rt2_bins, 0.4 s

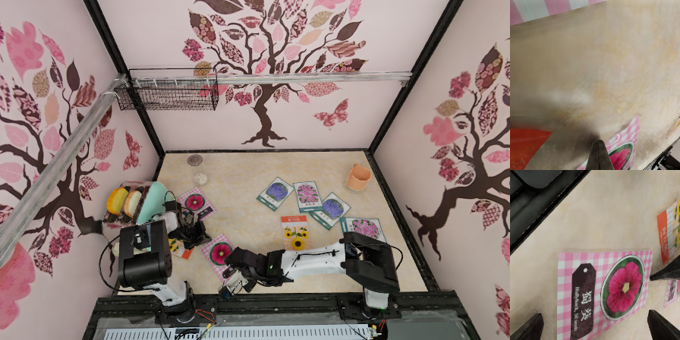R 119 151 43, 25 58 -78, 58 56 60, 90. L 247 261 13, 14 -56 -81, 38 -73 57, 0. Camera -129 73 881, 65 -1 -76, -2 -100 -1

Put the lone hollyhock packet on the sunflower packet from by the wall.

0 128 128 128 127 128 129 9 128 128 128 128 129 129 255
